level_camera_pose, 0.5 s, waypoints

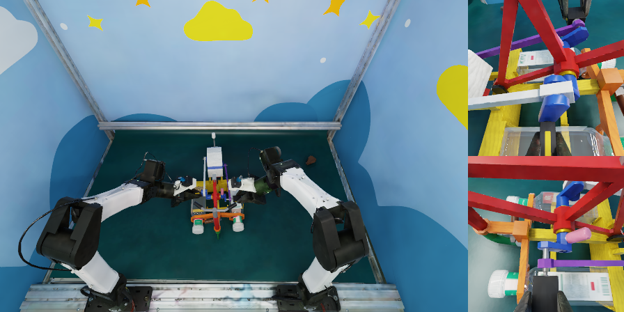R 25 736 396, -71 71 -3, -10 -6 99, 21. L -139 764 424, 86 49 13, 8 12 -99, 11. Camera 871, 0 78 63, 100 0 0
R506684349429571497490494599021 L465691356586549513508512401011

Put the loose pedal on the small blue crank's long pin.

R506684349429571498490493599011 L465691356586549513508512401000
